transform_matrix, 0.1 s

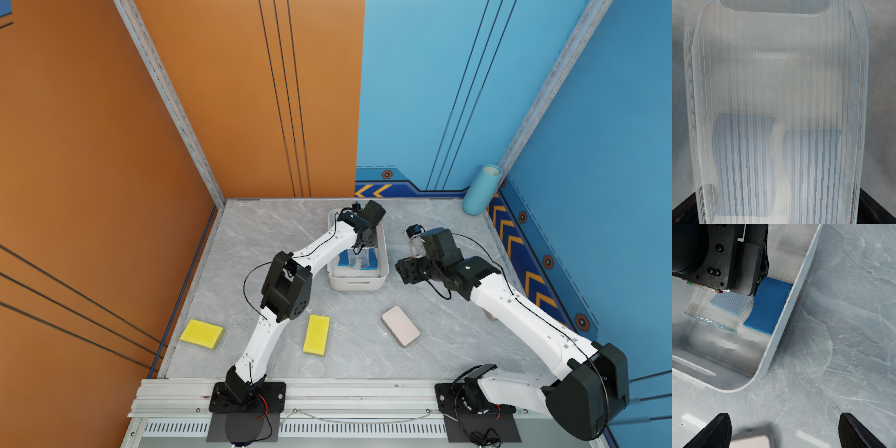R 312 -144 182, 57 29 -77, 38 -92 -5, 67. L 459 -5 96, 50 -3 -87, 3 -100 5, 80. Camera -113 56 881, 64 1 -77, 1 -100 -1
right matrix: 0.722 0.384 0.575 0.312 0.263 -0.922 0.285 -0.144 0.639 -0.055 -0.767 0.182; gripper: 0.067
left matrix: 0.868 0.034 0.495 0.459 0.053 -0.998 -0.025 -0.005 0.493 0.048 -0.869 0.096; gripper: 0.080

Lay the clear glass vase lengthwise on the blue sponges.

right matrix: 0.723 0.384 0.575 0.312 0.263 -0.922 0.285 -0.144 0.639 -0.055 -0.767 0.181
left matrix: 0.901 0.018 0.433 0.448 0.018 -1.000 0.005 -0.004 0.433 0.003 -0.901 0.062; gripper: 0.062
